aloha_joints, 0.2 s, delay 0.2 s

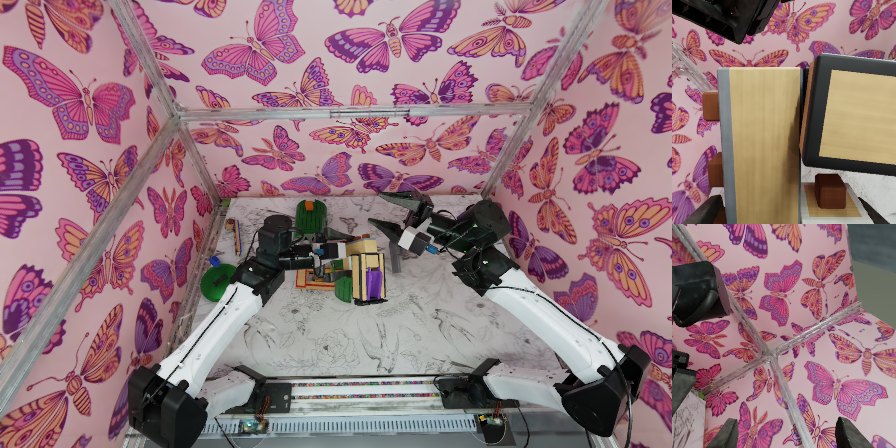R joints 32 71 68 20 -41 -52, 264 -15 471, 27 94 22, 38 -32 87, 55. L joints -25 69 60 -9 54 43, 249 37 328, 15 -97 -17, -88 -5 -46, 74. Camera -105 73 888, 62 0 -78, -2 -100 -1
[-0.438, 1.200, 1.042, -0.158, 0.951, 0.755, 0.79, 0.565, 1.241, 1.188, 0.344, -0.708, -0.914, 0.59]

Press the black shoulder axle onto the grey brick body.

[-0.568, 1.246, 1.063, 0.003, 0.560, 0.953, 0.35, 0.583, 1.259, 1.356, -0.060, -0.590, -0.713, 0.59]
